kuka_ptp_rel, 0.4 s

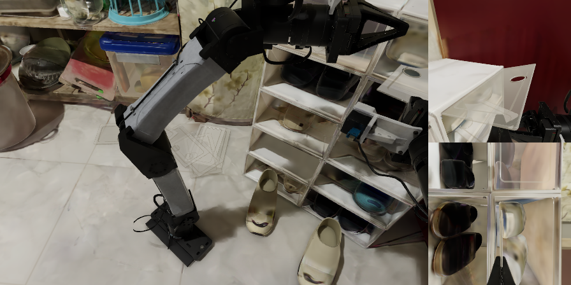R joints 62 78 95 -19 34 -89, 272 -7 504, 88 47 -3, 3 1 100, 2. L joints -29 81 122 -36 32 -4, 253 66 608, 48 -88 7, -88 -48 2, 0. Camera -196 5 786, 50 45 -74, 67 -74 0

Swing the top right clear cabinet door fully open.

R: PTP_REL {A1 2.84, A2 1.32, A3 0.95, A4 0.67, A5 6.40, A6 -0.59}
R: GRIP(0.0)
L: PTP_REL {A1 0.03, A2 -0.02, A3 -0.09, A4 0.07, A5 0.03, A6 0.00}
